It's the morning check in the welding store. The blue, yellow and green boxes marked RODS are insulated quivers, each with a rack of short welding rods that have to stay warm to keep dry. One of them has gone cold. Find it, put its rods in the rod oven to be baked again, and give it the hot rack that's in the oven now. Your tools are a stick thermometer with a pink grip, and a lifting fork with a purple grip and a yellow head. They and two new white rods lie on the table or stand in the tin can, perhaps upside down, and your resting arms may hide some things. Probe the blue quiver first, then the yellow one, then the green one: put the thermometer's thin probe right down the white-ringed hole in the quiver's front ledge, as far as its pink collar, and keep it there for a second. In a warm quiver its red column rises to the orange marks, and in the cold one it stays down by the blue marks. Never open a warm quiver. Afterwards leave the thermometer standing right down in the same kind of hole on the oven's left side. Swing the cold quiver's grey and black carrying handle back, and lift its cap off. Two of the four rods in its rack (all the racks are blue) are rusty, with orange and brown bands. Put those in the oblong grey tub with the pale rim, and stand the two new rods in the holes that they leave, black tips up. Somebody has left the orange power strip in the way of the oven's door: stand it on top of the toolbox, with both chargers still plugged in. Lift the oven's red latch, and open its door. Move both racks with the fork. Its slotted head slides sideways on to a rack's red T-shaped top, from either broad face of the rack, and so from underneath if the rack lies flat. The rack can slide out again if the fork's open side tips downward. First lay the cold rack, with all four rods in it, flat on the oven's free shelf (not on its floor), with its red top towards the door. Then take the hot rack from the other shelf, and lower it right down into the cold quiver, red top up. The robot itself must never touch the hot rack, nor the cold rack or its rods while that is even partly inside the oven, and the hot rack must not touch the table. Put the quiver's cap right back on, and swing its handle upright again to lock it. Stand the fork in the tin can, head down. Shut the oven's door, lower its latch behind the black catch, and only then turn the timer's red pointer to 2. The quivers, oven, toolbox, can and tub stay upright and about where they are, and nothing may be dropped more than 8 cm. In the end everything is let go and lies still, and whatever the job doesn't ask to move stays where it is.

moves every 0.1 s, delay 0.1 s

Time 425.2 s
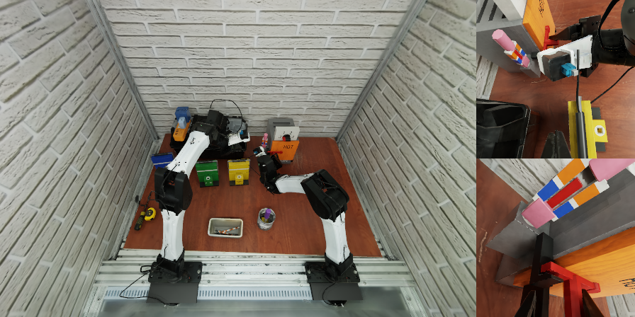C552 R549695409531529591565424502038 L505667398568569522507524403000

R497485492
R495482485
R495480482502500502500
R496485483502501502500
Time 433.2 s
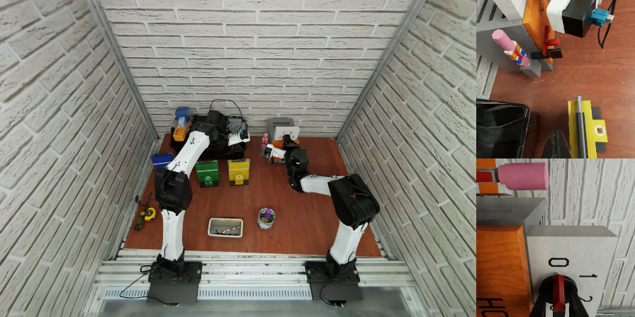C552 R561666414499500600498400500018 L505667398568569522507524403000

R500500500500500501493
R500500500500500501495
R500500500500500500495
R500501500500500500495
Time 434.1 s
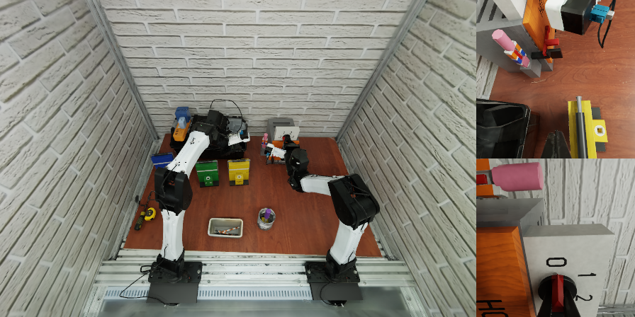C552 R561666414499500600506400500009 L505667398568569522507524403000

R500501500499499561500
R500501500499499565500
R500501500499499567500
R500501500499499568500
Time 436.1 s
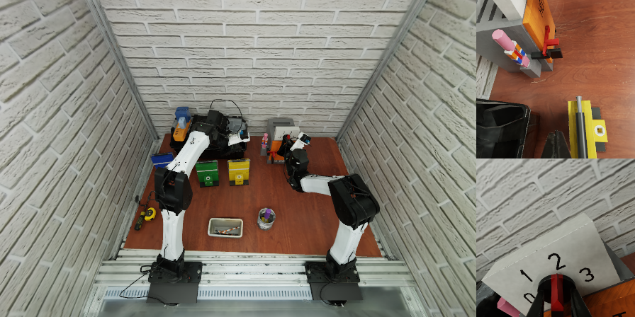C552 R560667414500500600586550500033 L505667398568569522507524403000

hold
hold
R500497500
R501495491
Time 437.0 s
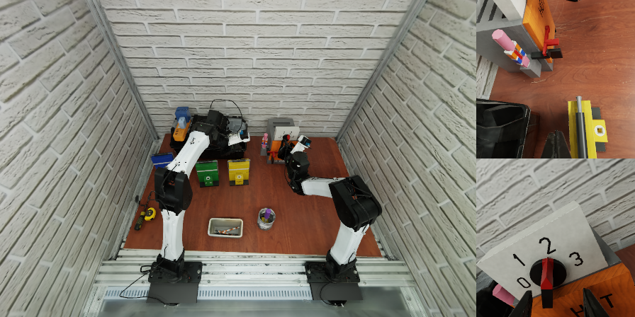C552 R561670411500503600587549499044 L505667398568569522507524403000

R500487483
R500487483
R500487484
R501488483
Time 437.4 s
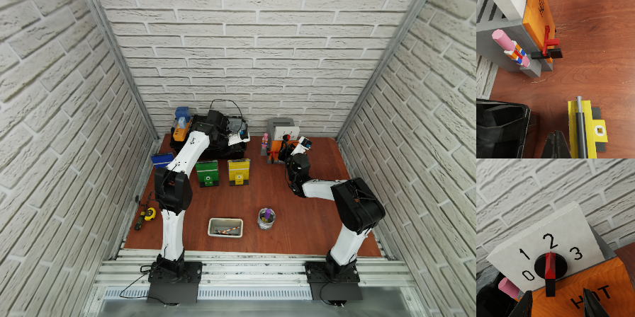C552 R561669408499503600587549499044 L505667398568569522507524403000

R501488485
R501489488
R501489491
R501490492
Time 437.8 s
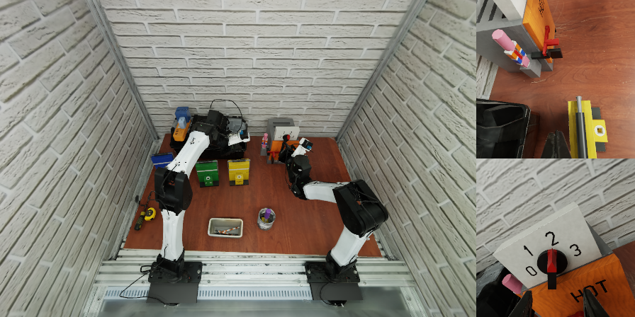C552 R561668405500502600587549499044 L505667398568569522507524403000

R501490492
R501490492
R500490493
R500493496
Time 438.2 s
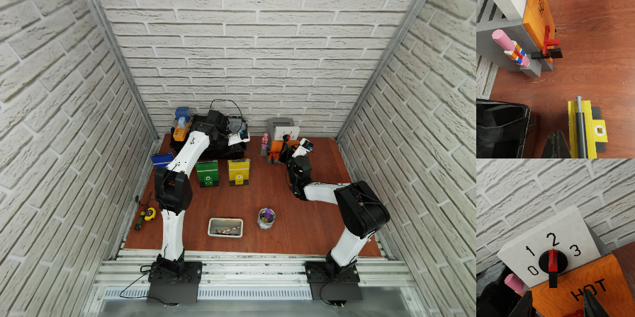C552 R561667404500501600587549500044 L505667398568569522507524403000

R500498498
hold
R500503500
hold
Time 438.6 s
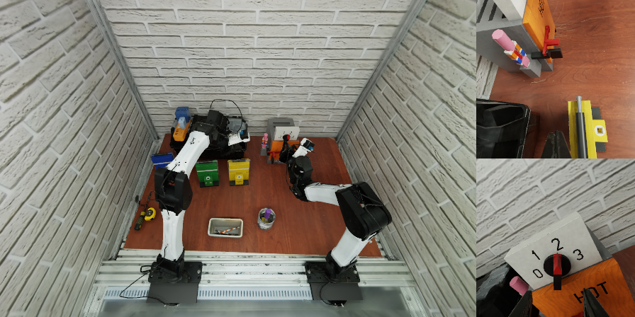C552 R561665403500499600587550500044 L505667398568569522507524403000

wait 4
R499502485499500500513 L500500500500500500540
R500502472499500500513 L500500500500500500540
R500499465500500500507 L500500500500500500526
R501492476
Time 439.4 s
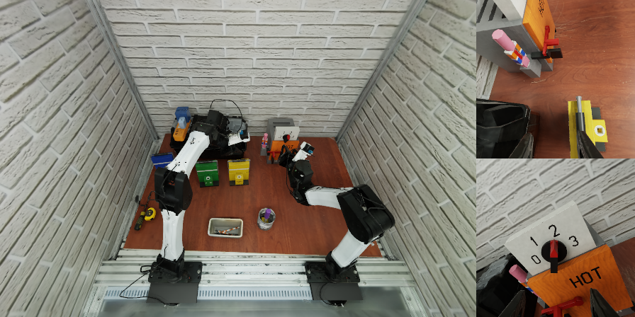C552 R561668398499502600587549500057 L505667398568569522507524403039

R503492482502501501514
R503496484501502501514
R502498483500501501508
R501497485
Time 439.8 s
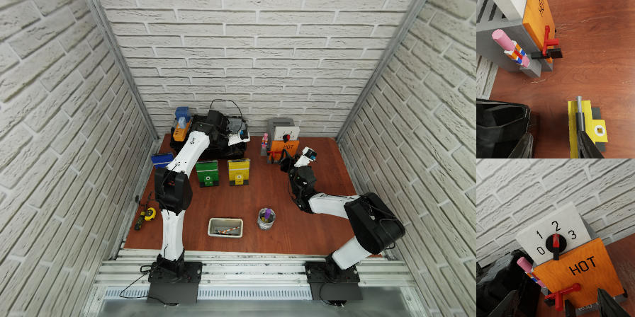C552 R561666391499501600587549501070 L505667398568569522507524403039

R502497488
R502499490
R502499491
R501499491
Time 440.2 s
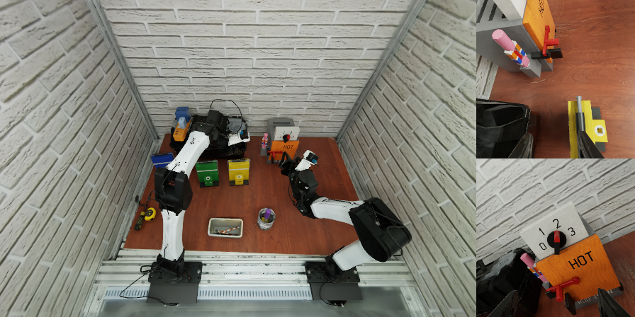C552 R561666386499501600587549501070 L505667398568569522507524403039

R501498491
R501499493
R501499496
hold
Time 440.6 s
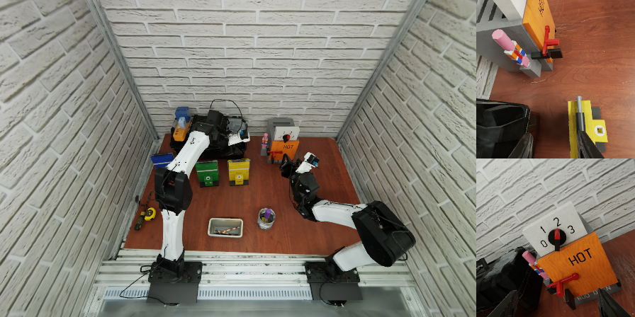C552 R561666384499500600587549501070 L505667398568569522507524403039

hold
hold
hold
hold
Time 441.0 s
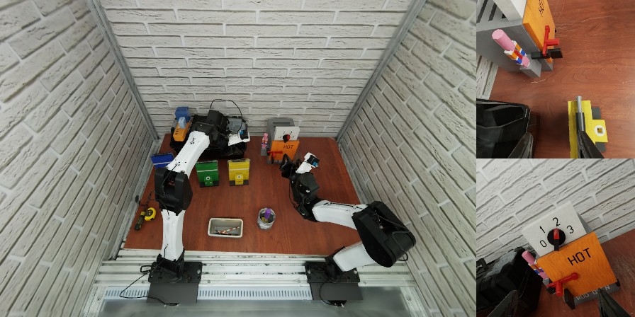C552 R561666384499500600587549500070 L505667398568569522507524403039

hold
hold
hold
hold
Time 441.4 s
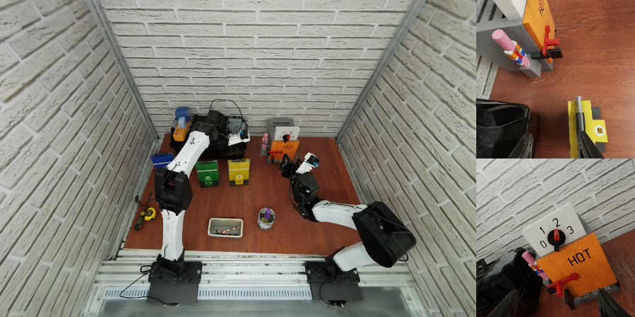C552 R561666383500500600587549500070 L505667398568569522507524403039

hold
hold
hold
hold
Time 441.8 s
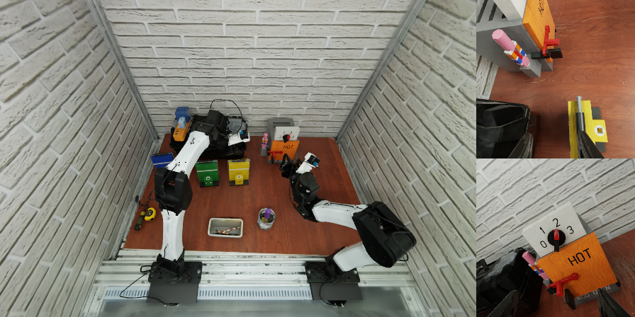C552 R561665383500500600587550500070 L505667398568569522507524403039

done
